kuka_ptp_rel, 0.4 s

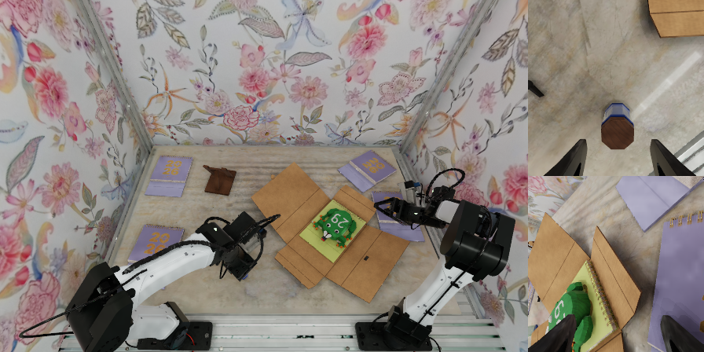R joints -29 110 62 -24 -55 -13, 391 -366 63, 56 63 -55, 13 -71 -69, 75. L joints -44 74 48 -49 1 2, 180 126 83, 17 -18 -97, -72 -69 0, 56. Camera -136 65 878, 64 -1 -77, 0 -100 1

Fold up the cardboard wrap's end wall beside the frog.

R: PTP_REL {A1 5.53, A2 2.37, A3 0.22, A4 8.95, A5 2.12, A6 8.37}
R: GRIP(75.5)
L: PTP_REL {A1 0.18, A2 0.31, A3 -5.42, A4 5.63, A5 0.05, A6 0.33}
L: GRIP(57.2)
